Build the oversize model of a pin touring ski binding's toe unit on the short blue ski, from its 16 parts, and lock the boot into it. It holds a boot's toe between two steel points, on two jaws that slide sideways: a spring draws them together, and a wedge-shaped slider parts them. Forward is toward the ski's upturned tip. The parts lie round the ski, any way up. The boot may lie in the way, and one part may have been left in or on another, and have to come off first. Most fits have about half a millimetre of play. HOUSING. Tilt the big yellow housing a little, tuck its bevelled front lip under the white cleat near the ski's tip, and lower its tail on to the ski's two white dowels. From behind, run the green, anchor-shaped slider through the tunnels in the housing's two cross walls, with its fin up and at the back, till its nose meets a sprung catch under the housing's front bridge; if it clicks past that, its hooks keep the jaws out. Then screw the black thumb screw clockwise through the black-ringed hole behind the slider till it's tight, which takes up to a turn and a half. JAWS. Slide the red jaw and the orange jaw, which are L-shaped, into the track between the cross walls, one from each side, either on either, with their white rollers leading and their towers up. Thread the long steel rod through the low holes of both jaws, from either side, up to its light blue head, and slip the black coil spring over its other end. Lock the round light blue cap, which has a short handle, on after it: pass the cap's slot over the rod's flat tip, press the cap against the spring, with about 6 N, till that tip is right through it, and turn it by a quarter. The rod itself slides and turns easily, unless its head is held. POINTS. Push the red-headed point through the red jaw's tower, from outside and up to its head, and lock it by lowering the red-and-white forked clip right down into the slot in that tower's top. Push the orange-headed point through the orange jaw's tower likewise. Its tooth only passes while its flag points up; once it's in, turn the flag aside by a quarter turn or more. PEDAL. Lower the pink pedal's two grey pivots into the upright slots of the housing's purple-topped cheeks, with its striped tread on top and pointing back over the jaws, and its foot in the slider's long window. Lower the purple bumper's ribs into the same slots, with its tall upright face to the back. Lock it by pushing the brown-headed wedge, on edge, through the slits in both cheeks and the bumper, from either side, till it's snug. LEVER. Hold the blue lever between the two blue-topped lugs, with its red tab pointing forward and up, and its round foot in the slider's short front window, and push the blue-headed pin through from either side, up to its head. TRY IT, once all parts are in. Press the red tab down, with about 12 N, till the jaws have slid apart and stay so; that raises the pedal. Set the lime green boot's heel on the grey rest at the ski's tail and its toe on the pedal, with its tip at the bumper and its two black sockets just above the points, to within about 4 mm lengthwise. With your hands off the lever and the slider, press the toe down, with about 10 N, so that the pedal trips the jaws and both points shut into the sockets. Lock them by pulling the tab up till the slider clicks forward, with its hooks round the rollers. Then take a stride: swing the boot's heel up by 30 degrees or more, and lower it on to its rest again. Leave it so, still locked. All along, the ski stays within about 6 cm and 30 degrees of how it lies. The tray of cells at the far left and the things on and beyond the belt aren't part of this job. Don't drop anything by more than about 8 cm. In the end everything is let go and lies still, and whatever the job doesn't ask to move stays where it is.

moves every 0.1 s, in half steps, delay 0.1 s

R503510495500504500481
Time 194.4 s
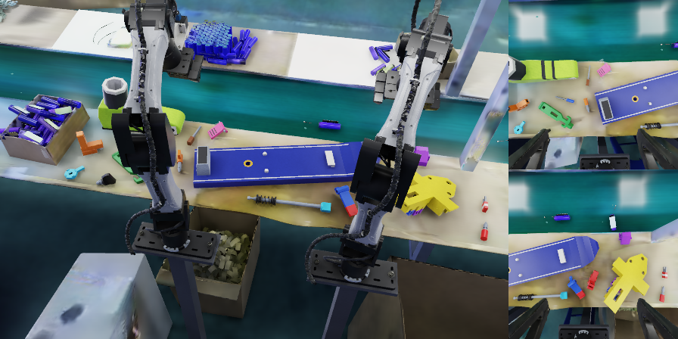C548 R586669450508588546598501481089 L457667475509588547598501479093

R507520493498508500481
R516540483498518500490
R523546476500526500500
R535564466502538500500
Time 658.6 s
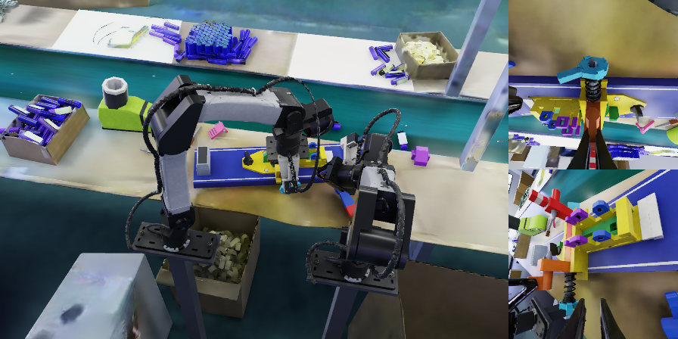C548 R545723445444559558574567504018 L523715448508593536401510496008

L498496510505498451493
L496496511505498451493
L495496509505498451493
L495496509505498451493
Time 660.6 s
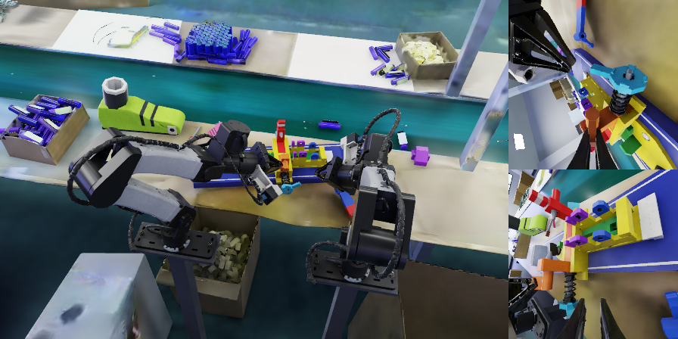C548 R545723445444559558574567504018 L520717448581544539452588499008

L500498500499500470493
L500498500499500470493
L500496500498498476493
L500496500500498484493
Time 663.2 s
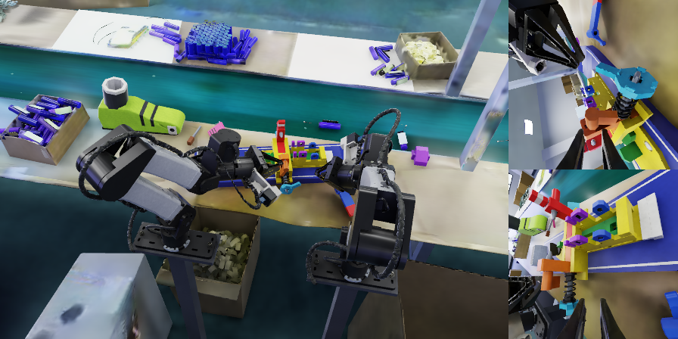C548 R545723445444559558574567504018 L520718449585535540463593499020

L496502503
hold
hold
hold
R517500504503502495540 L494498501500498500539
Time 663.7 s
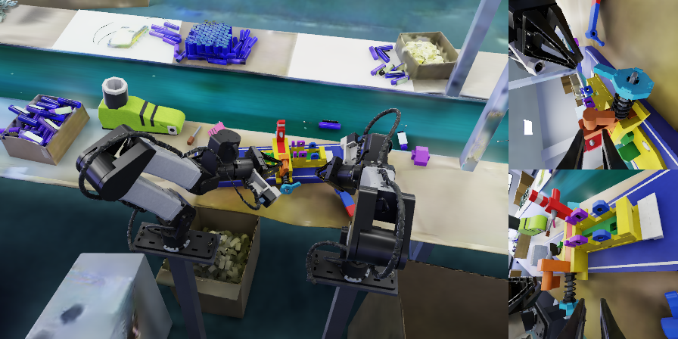C548 R545723445444559558574567504018 L520718448585535540462593499020

R533500507505504491540 L491496497500500500539
R565500514507508483522 L487496494500500500520
R584498518511506476500 L483502493
R602498521514506470500 L480510491495500505500
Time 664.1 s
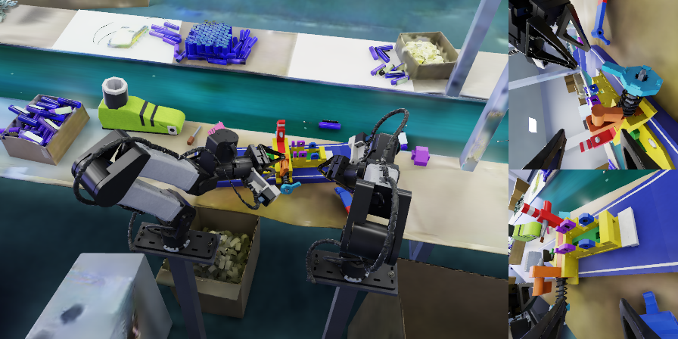C548 R557723448454561565579562498058 L519715448586531541466594501059

R610500520515504463500 L478512489493500507500
R614500519516504461500 L476514487493500507500
R616500521516502459500 L472514488491500507500
R619498524518504457500 L468518491485496508500
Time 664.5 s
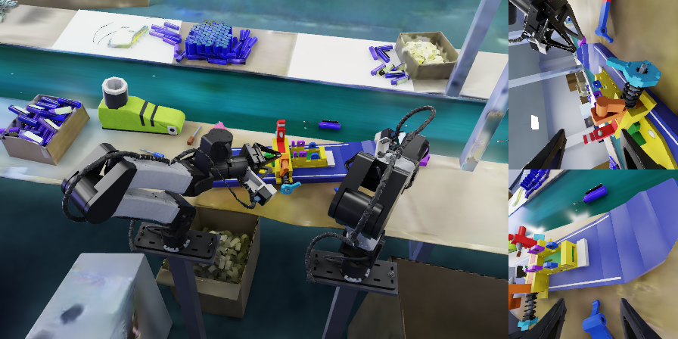C548 R574724451468563570586550494058 L516713447586530542467594501059

R624496530519504455500 L465520495479494507500
R620494530519504455500 L457524511466488505500
R618494531518506457500 L452524528456482505500
R620496530515508455500 L446518543447478500500
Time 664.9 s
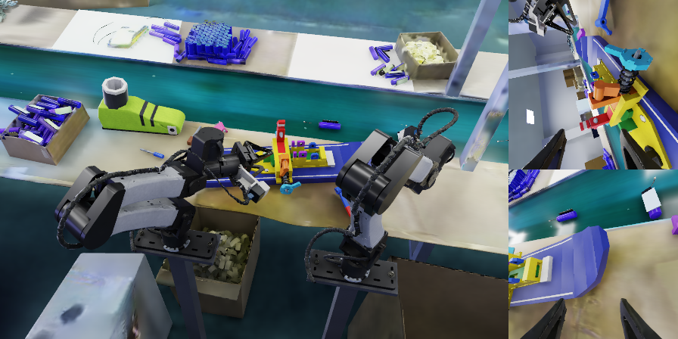C548 R593724455482562577593536493058 L509714450582534547467594490059

R624498530515510455500 L447508551443476497500
R626510529515512455500 L449504550442478493500
R626520529515512453500 L454506543444480490500
R601530525514512457500 L459506537448482490500
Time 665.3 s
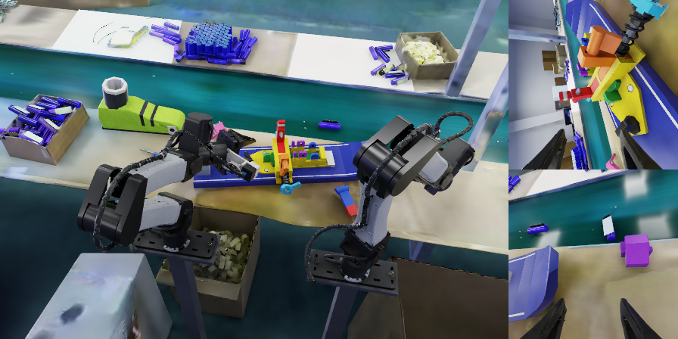C548 R610728458497559581597521489058 L499715462574544551473588462059

R578530522512510462500 L463504534450484489500
R556522520511508468500 L459502539450482489500
R539524514508506472500 L456498543448478488500
R524526513505506481500 L450498546446476488500
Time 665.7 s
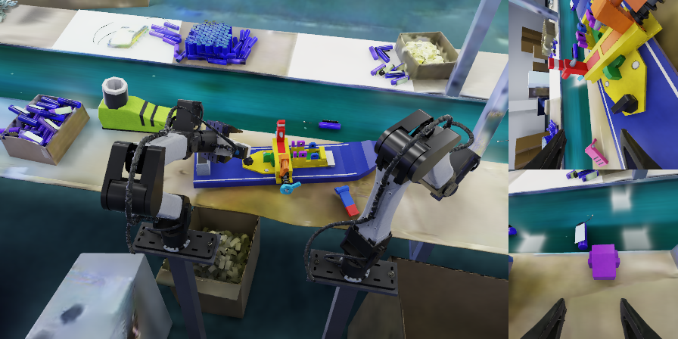C548 R620733462508553584599508486058 L489716472568554549485576437059

R517526516502506486500 L450502546443474486500
R512518510500504490500 L450504544441474487500
R503512506499504494500 L451506540441474487500
R500508502 L453506537441474487500
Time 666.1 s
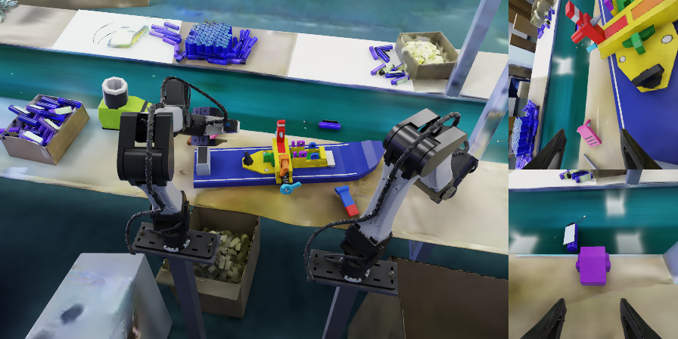C548 R622734464511552585599503485058 L481715482563562547498561421059

R498508500 L455506535443474486500
R496510499 L451514536439472485500
R496512499 L447520538437470485500
R493512497 L447540536433466486500
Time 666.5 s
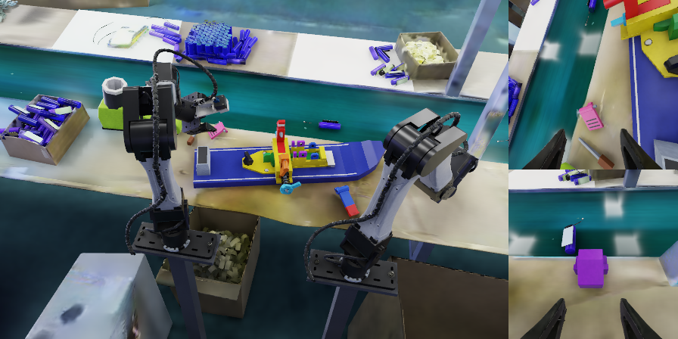C548 R623734464513552585599502484058 L472716493559569541514541410059

R495512497 L450556532431464486500
R497510496 L464572516431466486500
R498506498 L475578506436466490500
L491564495452476491500
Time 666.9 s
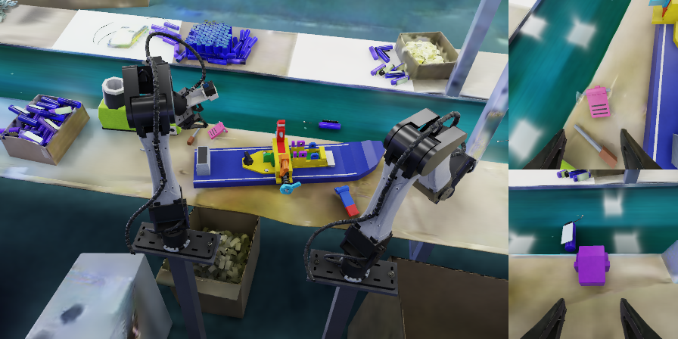C548 R622735464513553584599502483058 L465726501558576530531514406059

L503546491467484495500
L505524493479490497500
L505512493486494498500
L503508491488498498500
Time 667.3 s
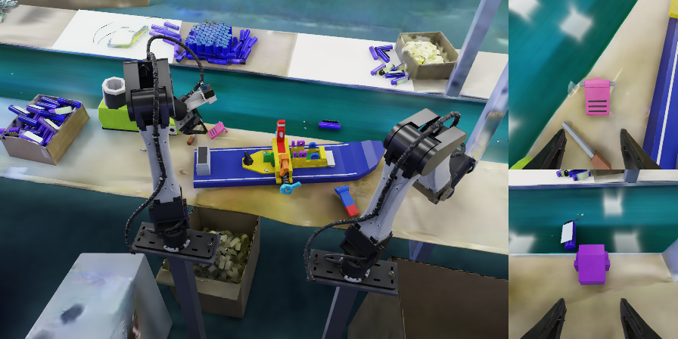C548 R622736464513553584599502483058 L465730501557578527539503408059

L503508491490500498500
L503508491490500500500
L503508491490500500500
L503506491492500499500
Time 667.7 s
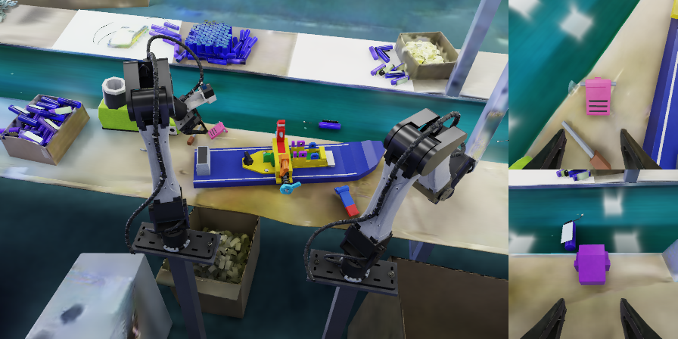C548 R622736464513553584599502483058 L465731501557578526540502408059

L503504493494502499500
L503502493
L501502496
hold
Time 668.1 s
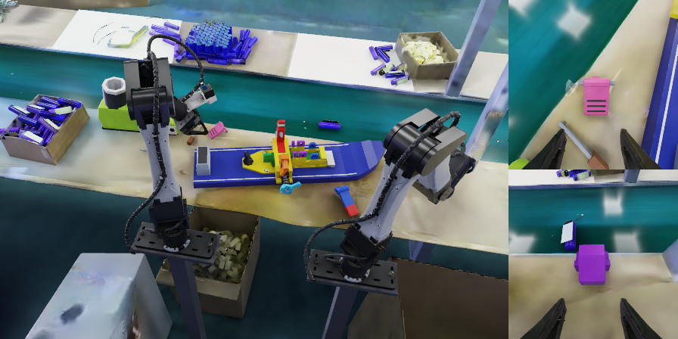C548 R622736464513553584599502483058 L465731500557579524539499408059

hold
hold
hold
R502500512498498498500 L510508502502500498500
R502502524495498497500 L521516503503500493500
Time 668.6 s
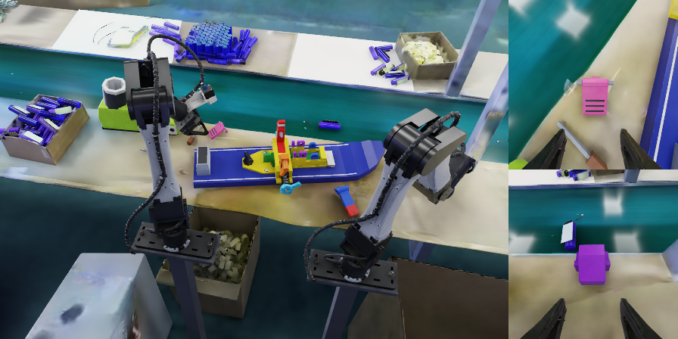C548 R622736464513553584599502483058 L465731500557579523539499408059

R505508534495498497500 L527526504503500493500
R514512536 L529532506
R519514532 L528530510
R521512529 L526526512
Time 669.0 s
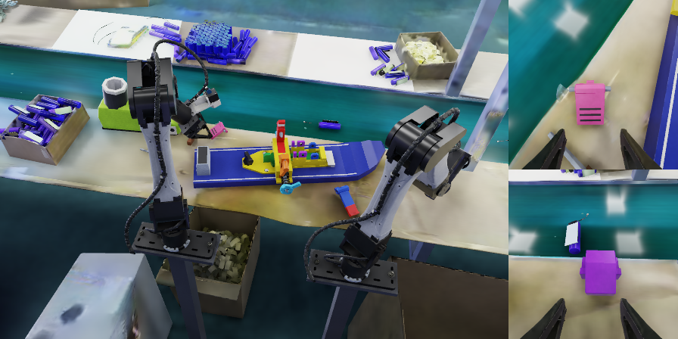C548 R621739468510555583599502486058 L469736500558578522538498407059

R522504527501504496500 L522522511
R522498525503504493500 L518518509
R521494519503504493500 L511514508
R517494516501504496500 L509510505
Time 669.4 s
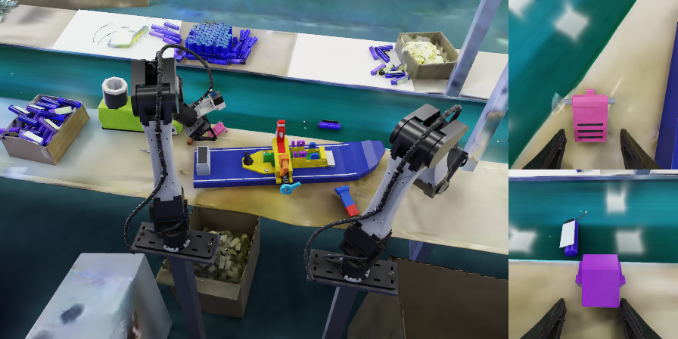C548 R621740471511555583599501486058 L472738502558578523538499408059

R516494512 L506508501
R516494510 L506506499
R515494508 L506506497
R513496508 L506506497
